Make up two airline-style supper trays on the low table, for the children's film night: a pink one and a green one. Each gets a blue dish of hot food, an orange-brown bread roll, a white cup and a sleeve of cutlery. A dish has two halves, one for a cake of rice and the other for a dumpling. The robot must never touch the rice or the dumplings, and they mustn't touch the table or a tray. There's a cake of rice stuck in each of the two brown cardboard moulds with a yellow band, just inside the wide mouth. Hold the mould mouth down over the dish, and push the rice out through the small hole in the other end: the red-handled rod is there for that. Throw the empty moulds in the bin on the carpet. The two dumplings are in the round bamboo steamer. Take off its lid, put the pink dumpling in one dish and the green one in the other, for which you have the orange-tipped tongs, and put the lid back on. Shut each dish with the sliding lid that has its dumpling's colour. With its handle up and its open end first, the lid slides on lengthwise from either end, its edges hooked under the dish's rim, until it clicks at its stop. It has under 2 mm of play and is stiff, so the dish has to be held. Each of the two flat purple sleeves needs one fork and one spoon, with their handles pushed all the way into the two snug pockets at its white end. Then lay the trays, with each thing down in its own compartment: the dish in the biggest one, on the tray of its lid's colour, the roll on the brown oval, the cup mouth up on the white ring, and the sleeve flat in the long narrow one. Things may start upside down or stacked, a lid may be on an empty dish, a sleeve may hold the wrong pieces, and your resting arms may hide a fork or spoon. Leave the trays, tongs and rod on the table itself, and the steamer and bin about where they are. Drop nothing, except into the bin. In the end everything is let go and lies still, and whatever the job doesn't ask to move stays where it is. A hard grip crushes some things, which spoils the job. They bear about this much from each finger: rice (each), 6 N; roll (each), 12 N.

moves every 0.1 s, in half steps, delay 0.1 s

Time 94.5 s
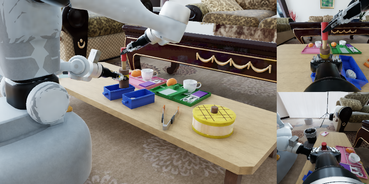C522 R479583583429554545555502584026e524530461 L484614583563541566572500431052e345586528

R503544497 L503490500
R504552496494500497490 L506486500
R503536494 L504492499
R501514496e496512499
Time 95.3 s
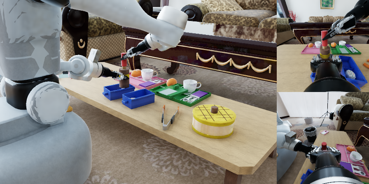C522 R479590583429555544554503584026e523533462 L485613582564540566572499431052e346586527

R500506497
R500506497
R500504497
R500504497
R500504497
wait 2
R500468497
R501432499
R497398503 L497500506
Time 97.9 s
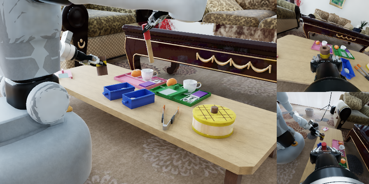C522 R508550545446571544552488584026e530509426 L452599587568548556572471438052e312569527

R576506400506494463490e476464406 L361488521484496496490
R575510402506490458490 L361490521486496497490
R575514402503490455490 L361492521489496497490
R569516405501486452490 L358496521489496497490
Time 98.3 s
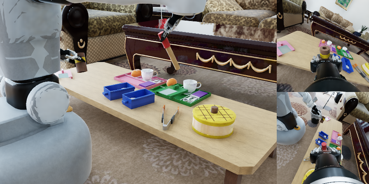C522 R526555523466584543543473586026e524503406 L425596591569551551572460443052e289542520

R570522406498484449490 L355500524487496498490
R568528409495478449490 L353504529489494500490
R566532407492476449490 L353504529490494501490
R563540410489472452490 L355506527489494500490
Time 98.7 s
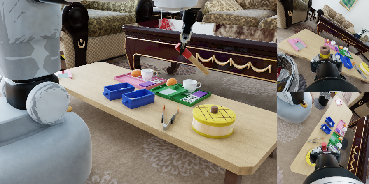C522 R543563502496593536520466592026e516500391 L397595594570553548571452448052e280520504

R562546412486470455490 L355508527490494498490
R559554414483468460490 L354512528490494498490
R555560416483468466490 L353514527489494500490
R553570420483468472490 L355516527490494501490
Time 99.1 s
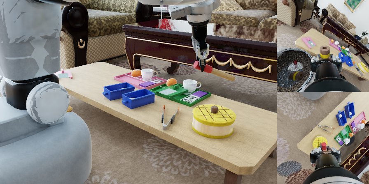C522 R559574482522594526489476596026e508497381 L370596598571555545571447453052e280510494

R552578421485468476490 L363520525492494500490
R549588427489470480490 L387522521490494498490
R546596427489472483490 L406524519492494500490e495488524
R539604434493476484490 L452514511
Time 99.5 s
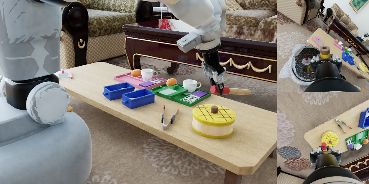C522 R572591465535591523463491593026e503494377 L345600602570557543571443459052e280506494

R537610441497478486490 L482508504
R529614449497480489490e521502519
R525616459500484489490
R517598475501488493490
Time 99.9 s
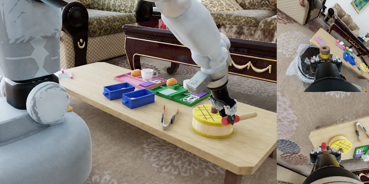C522 R579611455542587526449499586026e504494378 L341601603569558543572443460052e279505495

R512582478500492494490
R510538496501496496490
R501512501
R504494513
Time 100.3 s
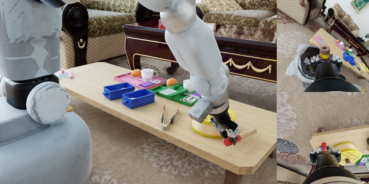C522 R582628449545585528444502583026e509498382 L341601603570557543572443460052e279505496

R501494516
R500492514
R501492513
R501494510
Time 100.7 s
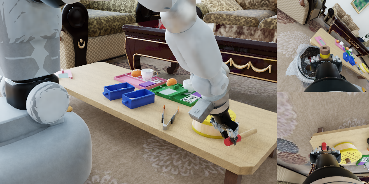C522 R582628449545585528444502582026e509498382 L341601603570557543572443460052e279505496

R501496507
R501498504
hold
hold
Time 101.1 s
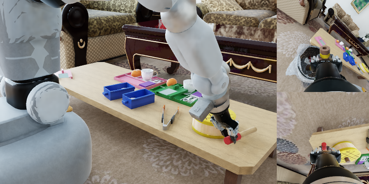C522 R582627451544585529443501582026e509498382 L341601603570557543572443460052e279505496

hold
R500510500503498494490 L500500500500500500534
R500522500507498490490 L500500500500500500534
R493534493504498493490 L500500500500500500529
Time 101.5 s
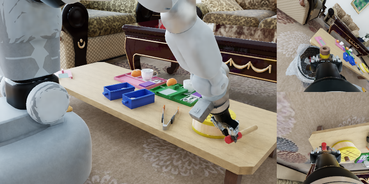C522 R583628452547583532443501582026e509499383 L341601603570557543572443460064e279505496

R494534491501498496490 L500500500500500500511
R497530494
R497530494
R497522494
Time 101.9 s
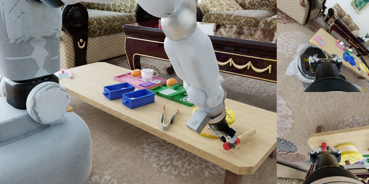C522 R582634451549581534442501582026e511501384 L341601603570557543572443460084e279505496

R499514496
R499508496499500499524
R499504496500500500524
R496504496500500500521
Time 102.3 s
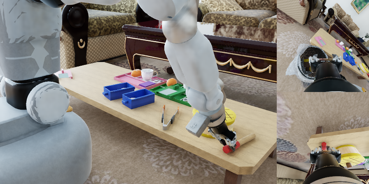C522 R583636451549580533442501582028e512503385 L341601603570557543572443460084e279505496

R497504494499500501506
R497504494
hold
hold
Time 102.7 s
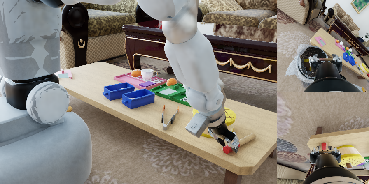C522 R582636451549581533442501582049e511502385 L341601603570557543572443460084e279505496

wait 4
R485474490 L540500489501502501500
R469446480 L581500480503504503500
R468428490501508504500 L626496466504508501500
R467426512504514513500 L639496462504508501500
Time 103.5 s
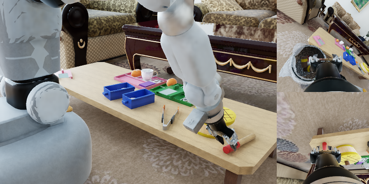C522 R579630447548582532444501583049e508498382 L350602601568559543573445459084e280506495

R481430544508528526500 L648496459504508501517
R495440555508540537500 L648498459506510503517
R508450565509542538505 L650496459507512504512
R513462557509544538505 L648498459508512506500e502562542
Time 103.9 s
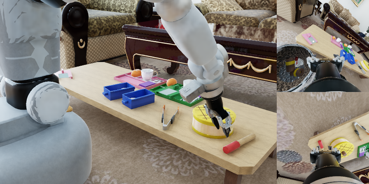C522 R573618453535590524467488594050e506495379 L377603594568560542573450454099e280512498

R516472545508544537500 L649498458510514504500e506572558
R519474543508546537500 L649500458510516507500
R519480540507546538500 L646502458511518509500
R521482538508546540500 L648502456513520510500
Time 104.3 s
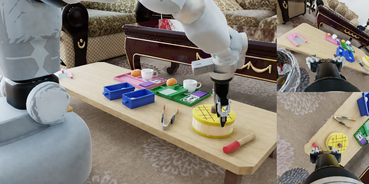C522 R573614462513597521506478597054e512501386 L405605587566562541572460444100e282527512

R522484537508546540500 L643508458514520514500
R524484536505546540500 L645508456515522513500
R524484541505548540500e529546558 L645512456517526514500
R525484543505550540500e528548560 L642520459518526519500
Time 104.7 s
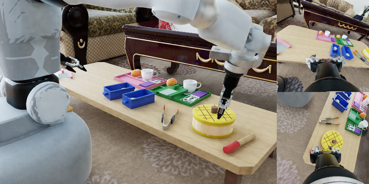C522 R575611471490596525544481588054e519508397 L433608579564566539568475431100e295547535

R521486544508548540500 L639526465520526517500
R521486547507546538500 L633532465520526517500e641588558
R521482547505538531500 L601540474515520516500e614550559
R518480547504530524500 L578542480513516513500
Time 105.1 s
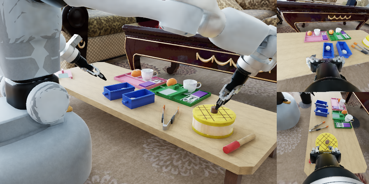C522 R577607481473589536573495568054e524516409 L459614572562570537556494418100e320569545

R512488524501516513500 L538530491507508507500
R507496507500506503500 L513510496e515500516
Le503494514
hold
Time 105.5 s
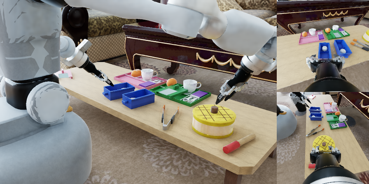C522 R579606486470587539580501560054e526518415 L466619570560571537552500415100e330572549

hold
hold
R497516508 L518516510
R493534518 L535534519
R487542521 L535542522e539498534
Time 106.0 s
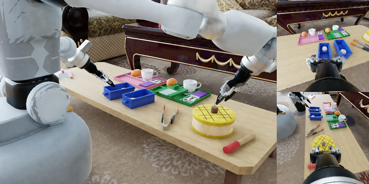C522 R579607487470587540580500559054e526519416 L468621572561570537552500415100e331572551

R486542517 L531542520e536490543
R487538513 L528538520
R486536514 L527538516
R490526510 L520524512e524492524
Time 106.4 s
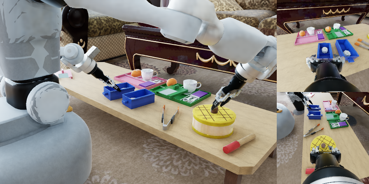C522 R576614491470587540580500559054e526521418 L475628575561570537552500415100e338572556

R491518506e504494510 L508514509e517486531
R496508501500498500460e506490506 L501504504501500501460
R500502497500498500460 L500504500501500501460
R501500499500500500460 L500502500500500500460
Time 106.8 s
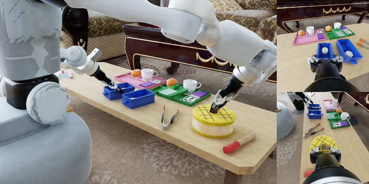C522 R575617492470587540580501560035e526521420 L477631577560571537552500415088e341571560

R500502500500500500474 L500502500500500500460
R499500501500500500474 L500502500500500500460
R499500501500498500474 L500502500500500500460
R499478501 L500480500
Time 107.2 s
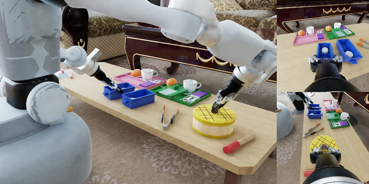C522 R575617492470586540580500560027e526521419 L477631577560570537552500415086e341571560

R500456500 L500458500
R508442509501514499490 L503450500500510500490
R513444519501526499490 L506456503500520497490e487448561
R526448547501542499490 L498472510501536499490e472416583
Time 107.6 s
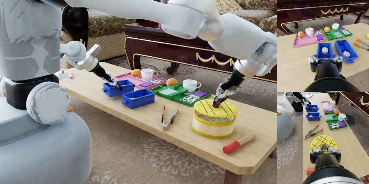C522 R576610492472587541584501554027e526518416 L476625576561572533548500412086e340567563

R540452573503554500490 L497482508503550500490
R553466594503558500490 L491488514503556500490
R561484603501560499490 L490492515503558500490
R561510611503560500490 L488494522504558499490
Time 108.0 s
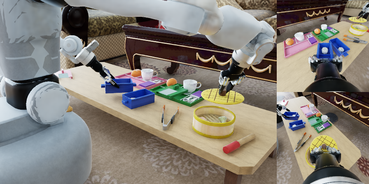C522 R587603506492587548599501515027e526517414 L476622575570571507511499401086e334551577

R561530611503560500490 L490496518503558500490
R554562590501560501490 L488498522503556500490
R546578576501558501490 L491496523503558500490
R529584544500546503490 L487500527503556500490
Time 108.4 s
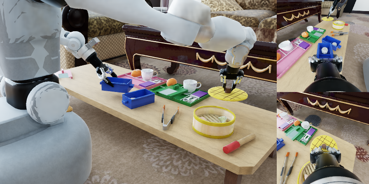C522 R600612527515586548596500471027e527526427 L473622575567570476467499406086e337540585

R515574527501534501490 L490500524501556499490
R510540507500520500490 L486502525503556500490
R500512503 L486502528503554500490
R504494504e508482500 L485502531501542501490
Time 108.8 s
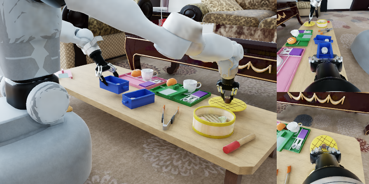C522 R603624532524587543588500452027e524535435 L469622577550570450429500429086e348538589

R503496503e510478502 L485504531501532501490
R506496497 L493502521500516500490
R504498499 L503498511
L503496500
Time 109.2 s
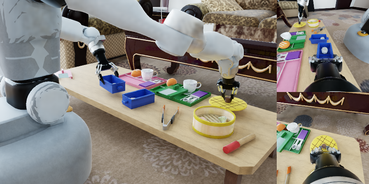C522 R603623532524587544588500452027e525533435 L466623582539571441417500444086e359538591

L503496497
L503496497
L503496497
L503496497
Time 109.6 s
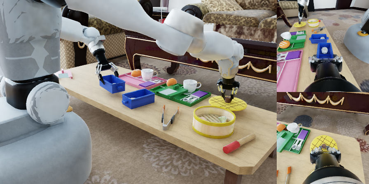C522 R603624532524587544587500451027e525533436 L466623582539571441417500444086e359538591

L503496500
hold
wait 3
R500518500501500499490 L499518499
R500534497504500499490 L499536499501500499490
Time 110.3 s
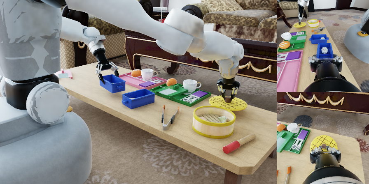C522 R604624532525586544587500451027e525533436 L467622582540571441417500444086e359538591

R494544497 L496544496
R494540500 L493540496
R494524503 L496526499
R496518499e504492507 L496520499
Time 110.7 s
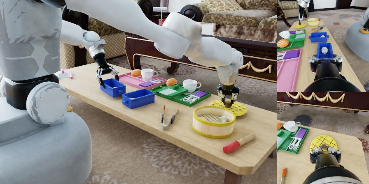C522 R604630532525585546587501451027e524535437 L467629581540570442417501444086e360540590

R497510500500500500514e506488506 L497512497501500501516
R500502497499498499512 L497508497501500501516
R501500499499498499510 L497504497499500501514
R497504500 L494506500500500503505
